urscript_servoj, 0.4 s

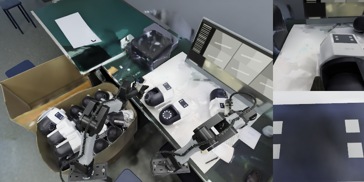R joints -66 108 72 -29 -25 -49, 242 -596 73, 54 -18 -82, -21 -97 7, 47. L joints -31 126 75 35 30 7, 462 -146 130, 47 -86 -22, -88 -48 1, 0. Camera -126 -44 981, 55 -3 -83, -7 -100 -1
servoj([-1.1481, 1.8859, 1.2600, -0.5042, -0.4408, -0.8611]) # right
rq_move(125) # right
servoj([-0.5427, 2.1954, 1.3160, 0.6186, 0.5152, 0.1189]) # left
rq_move(255) # left

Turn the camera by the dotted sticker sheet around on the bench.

servoj([-0.9922, 1.6943, 1.0197, -0.3339, -0.2321, -0.3651]) # right
rq_move(244) # right
